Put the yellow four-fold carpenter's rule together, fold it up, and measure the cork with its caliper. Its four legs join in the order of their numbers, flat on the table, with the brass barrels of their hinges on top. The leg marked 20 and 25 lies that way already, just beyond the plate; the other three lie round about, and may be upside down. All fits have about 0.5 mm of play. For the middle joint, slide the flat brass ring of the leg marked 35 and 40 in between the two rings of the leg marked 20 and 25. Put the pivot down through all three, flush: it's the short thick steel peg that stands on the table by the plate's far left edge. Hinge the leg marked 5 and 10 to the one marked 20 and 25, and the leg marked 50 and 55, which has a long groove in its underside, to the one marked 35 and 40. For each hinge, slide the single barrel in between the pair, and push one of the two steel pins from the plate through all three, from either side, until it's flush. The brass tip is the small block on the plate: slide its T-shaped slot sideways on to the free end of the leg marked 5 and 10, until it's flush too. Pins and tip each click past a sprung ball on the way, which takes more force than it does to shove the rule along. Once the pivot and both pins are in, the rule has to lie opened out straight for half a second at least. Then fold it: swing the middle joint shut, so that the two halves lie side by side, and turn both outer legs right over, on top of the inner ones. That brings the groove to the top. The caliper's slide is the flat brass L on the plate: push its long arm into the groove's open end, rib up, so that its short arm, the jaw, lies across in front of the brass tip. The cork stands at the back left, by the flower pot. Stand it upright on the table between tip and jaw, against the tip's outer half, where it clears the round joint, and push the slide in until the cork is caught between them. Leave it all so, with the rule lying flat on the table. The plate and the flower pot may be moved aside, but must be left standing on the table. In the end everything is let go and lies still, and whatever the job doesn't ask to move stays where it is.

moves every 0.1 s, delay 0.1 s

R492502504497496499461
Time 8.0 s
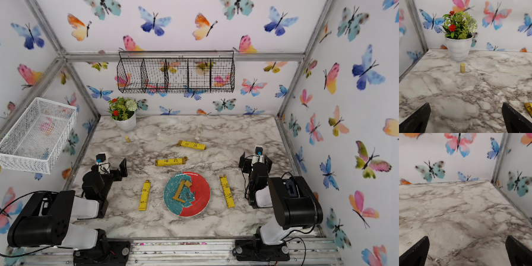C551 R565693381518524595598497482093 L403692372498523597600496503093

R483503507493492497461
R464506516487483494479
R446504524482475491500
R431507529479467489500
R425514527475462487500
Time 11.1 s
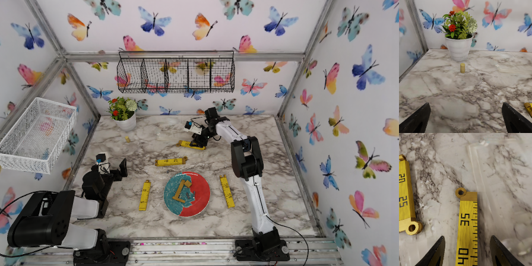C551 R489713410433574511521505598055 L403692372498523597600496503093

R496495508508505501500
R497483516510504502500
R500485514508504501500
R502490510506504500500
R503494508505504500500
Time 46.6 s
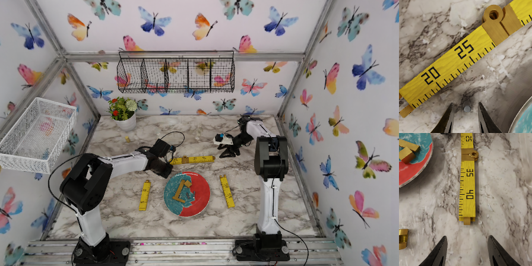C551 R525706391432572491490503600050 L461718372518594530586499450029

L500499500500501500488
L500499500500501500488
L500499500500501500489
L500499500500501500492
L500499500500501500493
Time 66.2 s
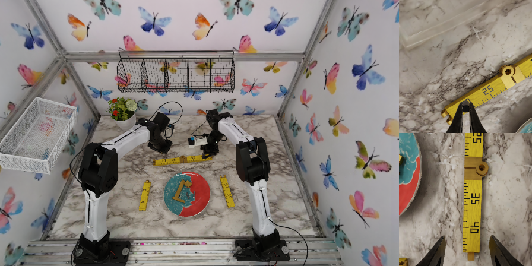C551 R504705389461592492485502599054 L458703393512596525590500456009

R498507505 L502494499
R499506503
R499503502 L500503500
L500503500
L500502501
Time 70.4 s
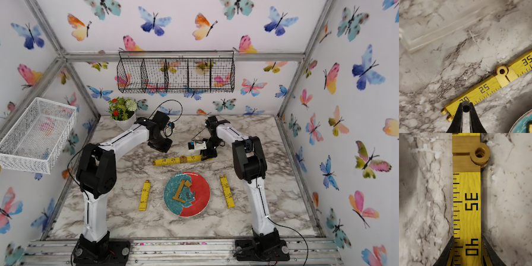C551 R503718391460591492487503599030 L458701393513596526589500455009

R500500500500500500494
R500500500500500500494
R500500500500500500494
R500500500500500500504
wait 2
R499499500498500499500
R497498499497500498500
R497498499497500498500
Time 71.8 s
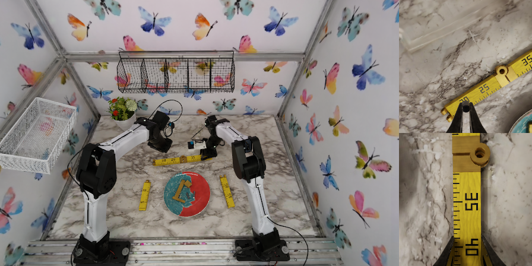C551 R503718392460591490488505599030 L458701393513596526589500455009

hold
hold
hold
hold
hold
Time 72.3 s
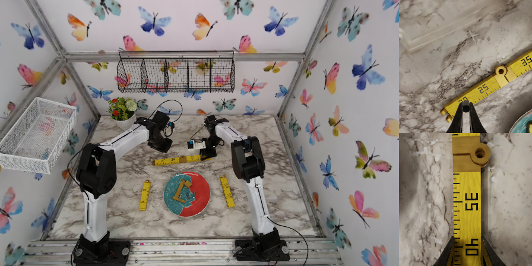C551 R502718392461591490488506599030 L458701393513596526589500455009

hold
hold
R500499500
R498499499
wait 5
R499500500
R498499500
hold
hold
hold
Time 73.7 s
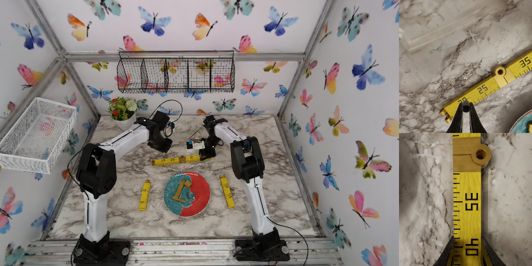C551 R501718391461592490488506599030 L458701393513596526589500455009

hold
hold
R500499501500500501525
R500500501500500501525
R500500501500500501516
hold
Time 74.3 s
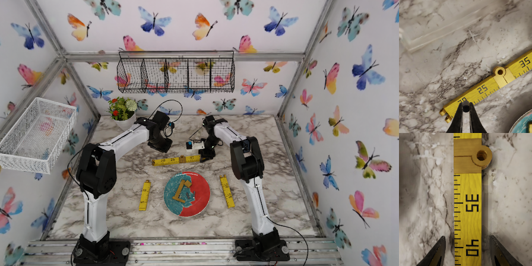C551 R501718391462592490488506599054 L458701393513596526589500455009

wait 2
R501495501
R500490501
R500482500
R500475499
R503472498
R506470497
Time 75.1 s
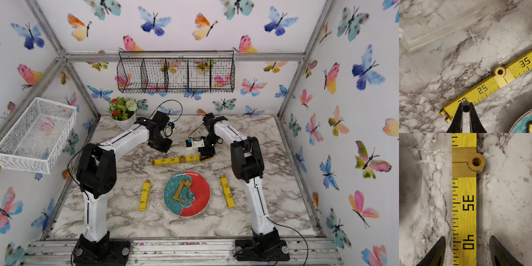C551 R501713392461592491488505599054 L458701393513596526589500455009

R518472495499503500500 L508501500500502500500
R530472495499504500500 L517502500500504500500
R545470496500507501500 L532506500501506500500
R555466498501508501500 L544511499501508500500
R547470497502506501500 L544517498500507500500
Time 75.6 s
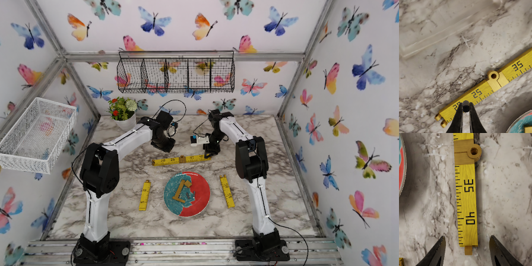C551 R512707392461592491495508600054 L466702394515595526587500450009

R535475496502504501500 L538521499500504500500
R517483492 L524518501
R505487491 L515514503
R500488492 L508506506502498499500
R500487493 L504501508503498499500
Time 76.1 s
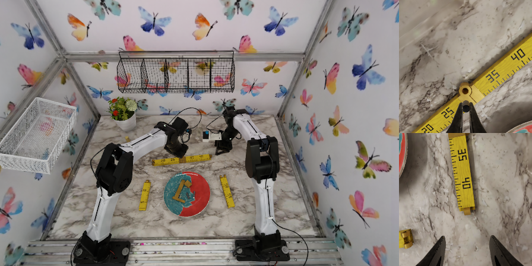C551 R521704393461592493501508600054 L477710391516596522584499445009

R500487494 L502499508503498499500
R500487494 L502499506503499499500
R500488495 L502500505
R499492496 L501500505
R499497497 L500501504
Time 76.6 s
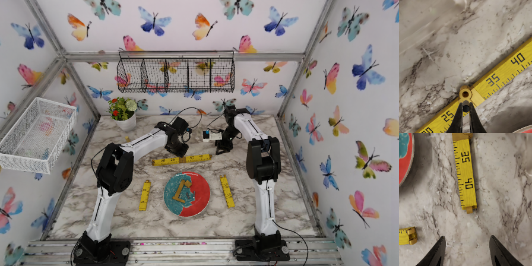C551 R521700392461592495499506600054 L478709393517595525584499446009

R499501499 L500501502
R499502499
R499502500 L499502499
R499502500 L499502499
R499502500 L499502498
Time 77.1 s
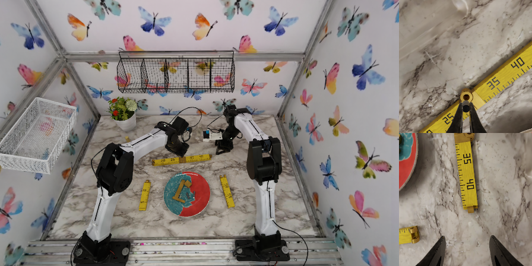C551 R521700392460592494499506600054 L478709393517595526584500446009

R500502500 L499502498
R500502501 L499502498
R500502500 L499502498
R500502501 L499502498
R500502500 L499502498
R500502501 L499502499
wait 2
R500502500 L500504499
L500507499
L500509499
L502509501
L502508502
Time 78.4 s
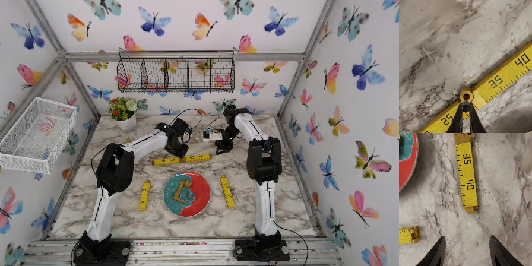C551 R521700392460592494499506600054 L477712392516596525584500446009

L502505502
L502503502
L502500503
L502499503
L501499503
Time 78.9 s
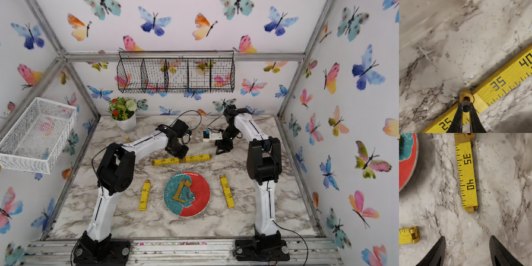C551 R521700392460592494499506600054 L477713392516596525584500446009

L501500502
L501500502
hold
hold
hold
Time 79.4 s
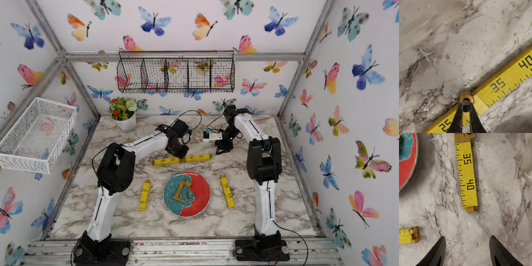C551 R521700392460592494499506600054 L478713393517595525584500446009

hold
hold
L501500500
L501501499
L501501499
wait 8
L501500499
L501500499
hold
hold
hold
hold
L500502499
L500506499499500501500
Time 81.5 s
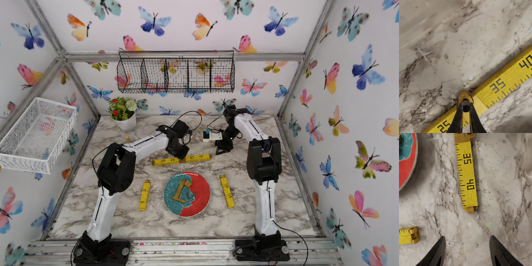C551 R521700392460592494499506600054 L478714393517595525584500446009

L500506499
L500504500
L500503499
L500503498
L500502498
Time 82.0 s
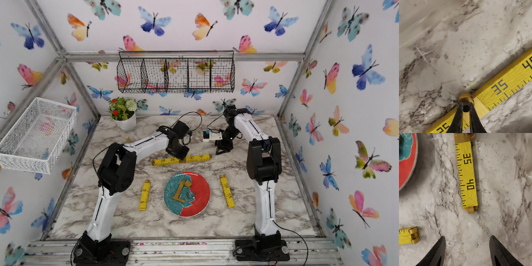C551 R521700392460592494499506600054 L478715393516595526584500446009

L500502499
hold
hold
hold
hold
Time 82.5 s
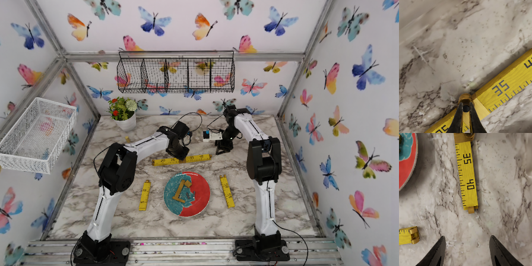C551 R521700392460592494499506600054 L478716392516596525584500446009

hold
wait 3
L500499500500500500514
L500499500500500500512
L501499500500500499508
L502498502
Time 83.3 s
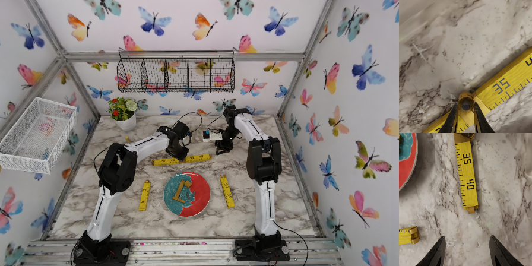C551 R521700392460592494499506600054 L477716392515596524584500446021

L502498502
L501498502
L502491504502500498500
L503485505504500498500
L503485505504500498500
L502486504503500498500
L503486504503500498500
L503486504503500498500
L502487503503500498500
L502488503503500498500
L501489502502500498500
L501489502502500498500
L501489502502500498500
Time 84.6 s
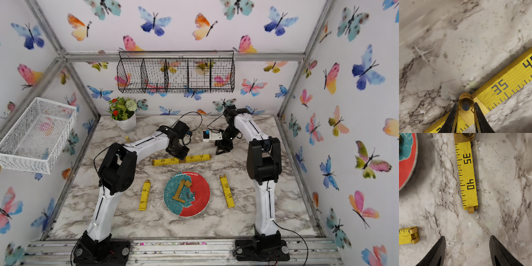C551 R521700392460592494499506600054 L478715392516596525584500446021

L501491502
L500495501
hold
L500503500
L500503499
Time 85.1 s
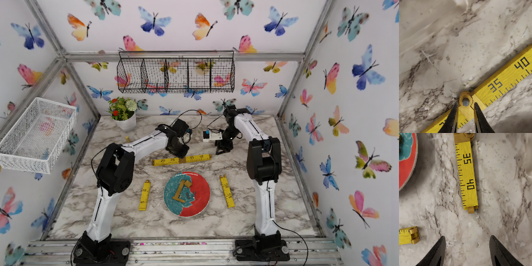C551 R521700392460592494499506600054 L479711393518595527584500446021

L500503499
L500503499
L499503499
L499503499
L499503499
L499503499
L499503499
L499503499500500501494
L500503499500500501494
L499503499500500501490
L499502500500500501492
L499502500500500500494
L499501500500500500495
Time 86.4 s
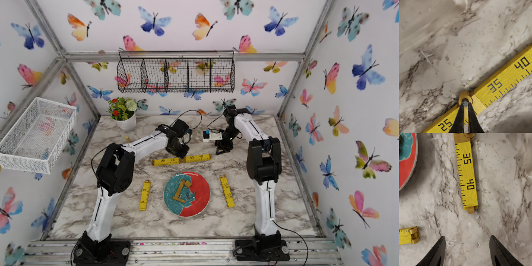C551 R521700392460592494499506600054 L478712393517595527584500446002

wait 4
L500503500499500501504
L500506499
L500506499
L499509499498500501500
L499512499
L499513498497500502500
L499516498497500502500
L498518497496500503500
L498519497496500503500
L498518497496500502500
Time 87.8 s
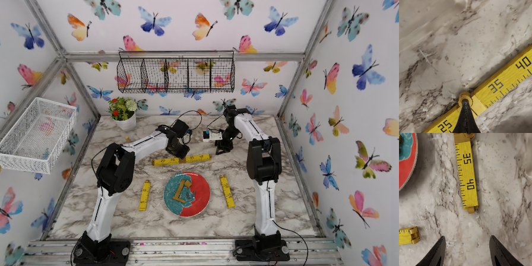C551 R521700392460592494499506600054 L478713393517595526584500446000

L498515498497500502500
L498513498497500502500
L499513498497500502500
L499513498497500502500
L499511498
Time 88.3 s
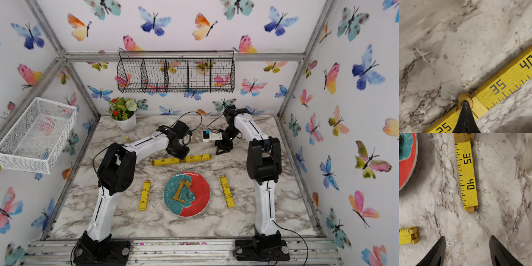C551 R521700392460592494499506600054 L478716392516596525584500446000

L499505499
L499505499
L499505499
L500504499
L499504499
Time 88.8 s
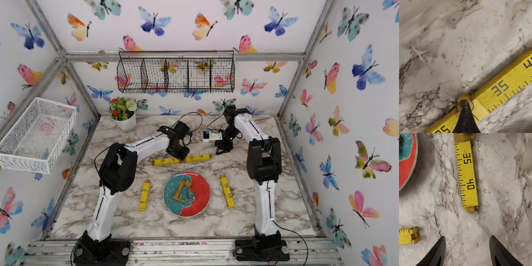C551 R521700392460592494499506600054 L478716392516596524584500446000

L499504499
L499504499
L500504499
L500504499
L499504499
L499504499
L500493501502500499522
L502483503504500498522
L503483502503500497514
L504484499502501497500
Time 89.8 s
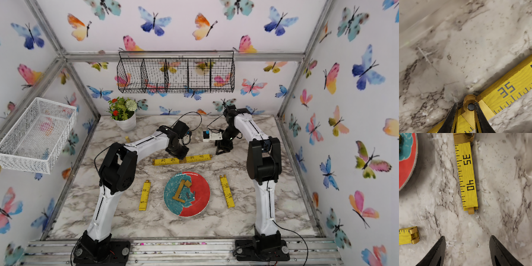C551 R521700392460592494499506600054 L477716394515596525585501447022

L504484499502501497500
L504484499502501497500
L504484499502501497500
L504484499502500498500
L504484499502500498500
L503485499502500498500
L502485500502500498500
L501485501
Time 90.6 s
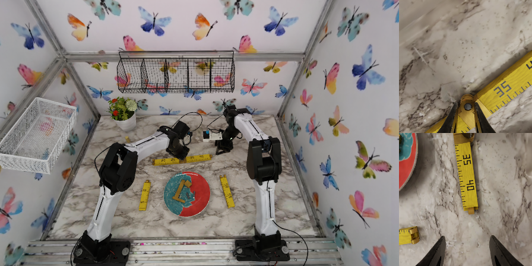C551 R521700392460592494499506600054 L478715393516596525584500446022

L500487503
L500492502
L500497502
hold
hold
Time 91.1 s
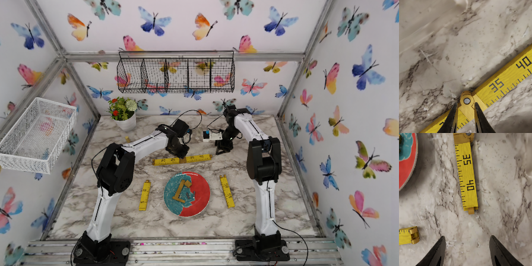C551 R521700392460592494499506600054 L478712393517595526585500447022

hold
hold
L500500502
L500500502
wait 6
L496498495
L492495490
L480490476500498500500
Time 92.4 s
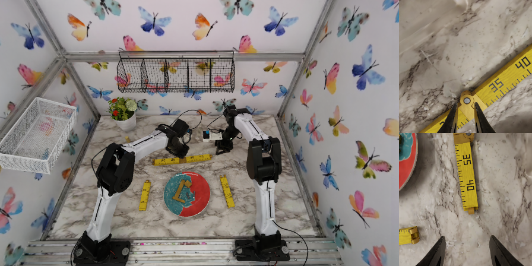C551 R521700392460592494499506600054 L478712392517595526585500447022

L471484464501495500500
L463482454502489499533
L460484453504484498533
L455493451504479499517
L453500450503476499500
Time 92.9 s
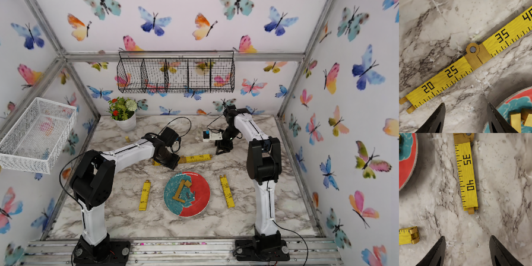C551 R521700392460592494499506600054 L463707372513596526591499458054

L452503449503475500500
L452502448503474500500
L454502451503475500500
L455502452503476500500
L463504462502480501500
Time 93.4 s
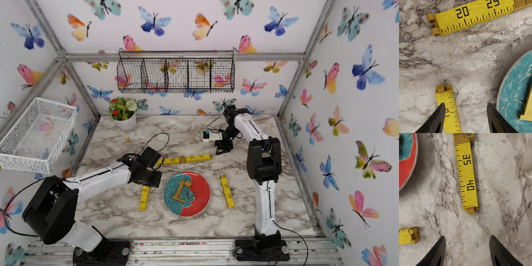C551 R521700392460592494499506600054 L445706350506595531599499486054

L470506470500484502500
L480508482499489503500
L485510488498493504500
L489509491498497504500
L490508492498498504500
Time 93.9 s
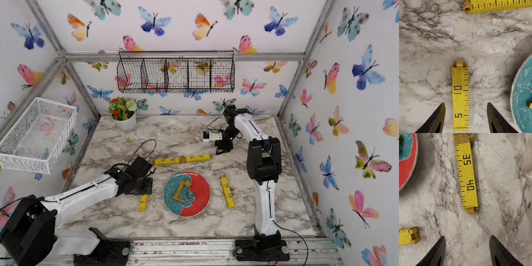C551 R521700392460592494499506600054 L440706345503594534600497499054

L491508492498499504500
L491508492498499504500
L492506494499500503500
L495503497
L498501499
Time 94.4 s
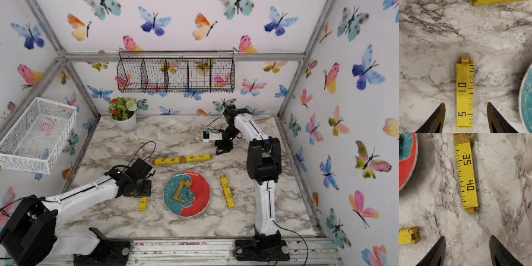C551 R521700392460592494499506600054 L437708343500595532600500500054

hold
hold
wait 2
L501509500
L501516500
L501520500501500499500
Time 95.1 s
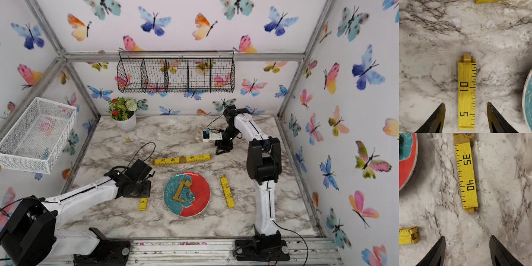C551 R521700392460592494499506600054 L437709342499595532600501500054

L503515503
L505513505
L505511506503501499500
L504512504
L503512503
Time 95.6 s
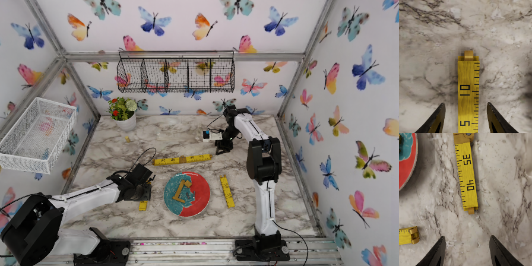C551 R521700392460592494499506600054 L436715341500595533600500499054

L504511504
L504511504
L503511503
L503508503
L503505503
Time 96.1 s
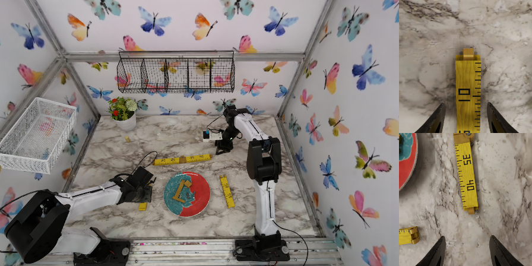C551 R521700392460592494499506600054 L437718341500594533600500499054

L503503503
L502503503
L501503502
L501503501
hold
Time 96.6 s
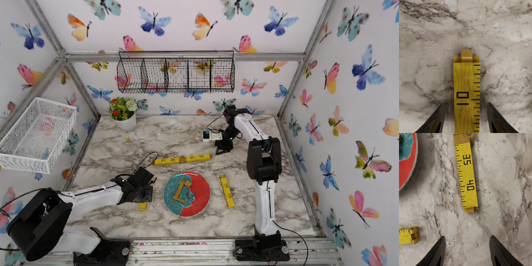C551 R521700392460592494499506600054 L437719342500594534600500499054

hold
hold
hold
hold
L500500500500500499494
L500500500500500499494
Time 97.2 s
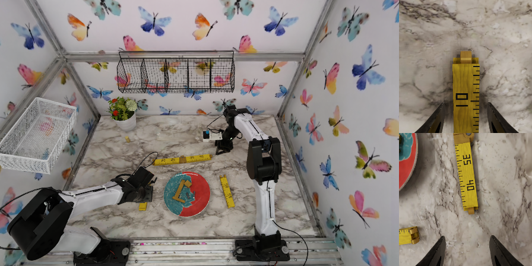C551 R521700392460592494499506600054 L437719342500594534600500499052

L500500500500500499488
L500500500500500499488
L500499500500500499488
L501499500500500499488
L501499499500500499488
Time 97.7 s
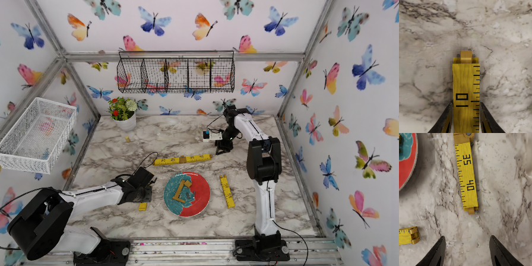C551 R521700392460592494499506600054 L437719342500594534600500499031

L501499499500500499488
L501499499500500499488
L501499500500500499494
L501499500500500500494
L501494500500500500494
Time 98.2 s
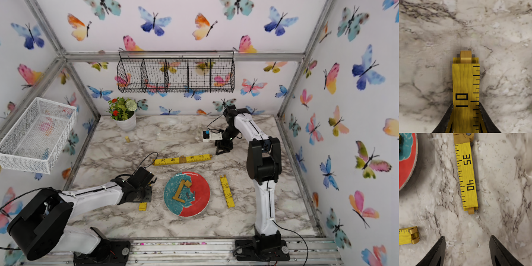C551 R521700392460592494499506600054 L437719342501594534600500499030

L501489500500500500504
L500477501
L500466503
L498459512
L494458517500501500500
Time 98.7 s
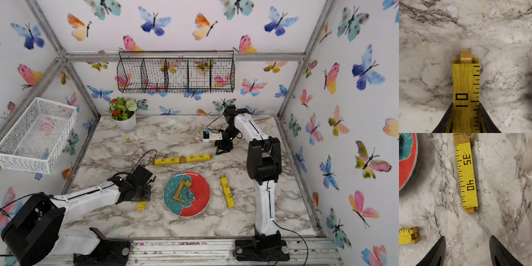C551 R521700392460592494499506600054 L438711343502594535600498499030

L487468523497508503500
L483476528495516504500
L485486529493530506500
L488494528490541507500
L492498525491550506500
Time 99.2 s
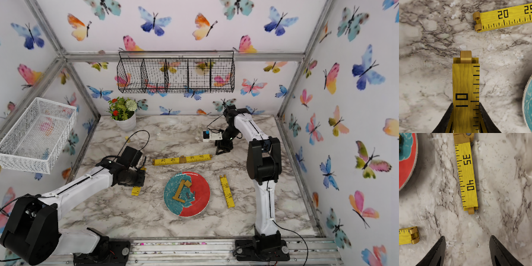C551 R521700392460592494499506600054 L431702355505595530599500483030

L494499524492556503500
L495498523495558500500
L496498524496560498500
L497498524499560496500
L497498523500560494500
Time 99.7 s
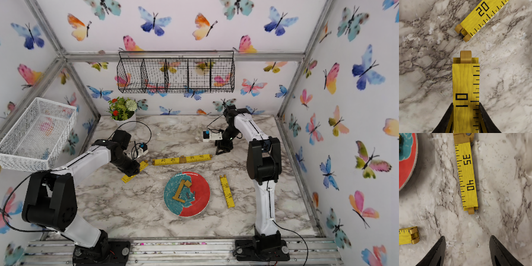C551 R521700392460592494499506600054 L426702367518597516570499429030

L497500522502557492500
L496501522502555491500
L495508523502544491500
L494513524501534492500
L496521518500522493500
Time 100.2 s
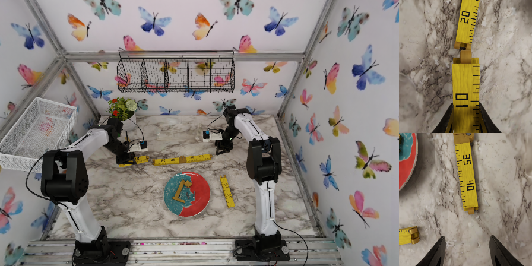C551 R521700392460592494499506600054 L421705379530595507521500402030

L498525514499514494500
L501523506498508495500
L503518505499505496500
L504509505501503496500
L504505504500502496500
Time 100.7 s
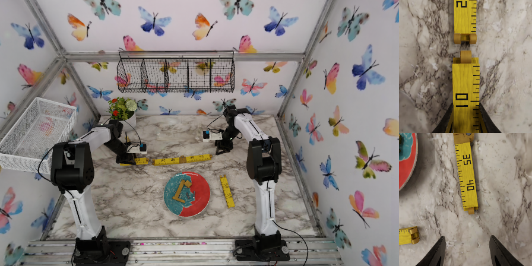C551 R521700392460592494499506600054 L420712382532595503510500400030

L504504501499501496500
L504505499498501496500
L504504499498501496500
L504504499498501496500
L503504499498500497500
